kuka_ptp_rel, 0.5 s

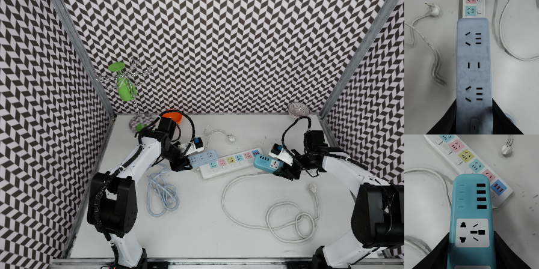R joints -1 94 62 -37 -31 -61, 359 -225 97, 30 50 -81, 90 -44 6, 56. L joints -13 102 81 -51 26 54, 366 142 124, 15 -49 -86, -95 -31 2, 44. Camera -86 80 883, 62 1 -79, 0 -100 -1

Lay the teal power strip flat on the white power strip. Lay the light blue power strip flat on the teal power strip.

R: PTP_REL {A1 3.94, A2 16.74, A3 22.72, A4 -18.16, A5 -2.40, A6 -21.32}
R: GRIP(14.7)
L: GRIP(0.0)
